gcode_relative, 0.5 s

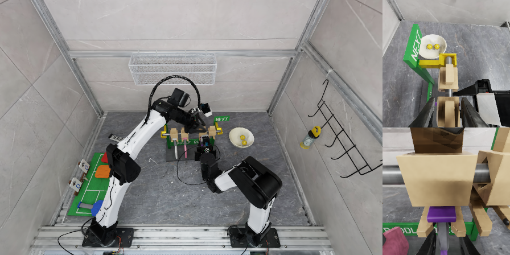R 398 -101 138, 99 8 -11, 8 -100 0, 30. L 407 -97 248, 6 -77 -63, -100 -8 1, 34. Camera -128 -44 890, 64 0 -77, 0 -100 0

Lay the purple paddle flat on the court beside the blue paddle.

T1 G91 G1 X-0.2 Y-0.3 Z-0.5 A0.0 B0.0 C0.0 S29.4
T2 G91 G1 X0.0 Y0.1 Z-1.6 A0.1 B0.3 C0.1 S33.5
